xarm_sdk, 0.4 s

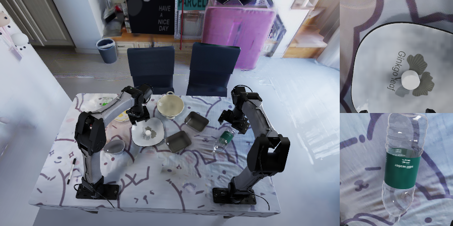R 302 -325 162, 6 -1 -100, -53 -84 -2, 92. L 347 151 124, 6 2 -100, 43 -90 0, 52. Camera -174 -30 963, 57 2 -82, 3 -100 0
right.set_servo_cartesian([302.3, -324.6, 161.7, -178.9, -3.3, -32.4])
right.set_gripper_position(850)
left.set_servo_cartesian([346.6, 150.9, 123.7, 179.8, -3.5, 25.6])
left.set_gripper_position(483)

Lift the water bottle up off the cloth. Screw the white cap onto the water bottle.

right.set_servo_cartesian([298.5, -319.0, 146.7, -180.1, -0.4, -35.5])
left.set_servo_cartesian([346.5, 132.9, 112.4, 180.6, -0.8, 28.1])
left.set_gripper_position(481)
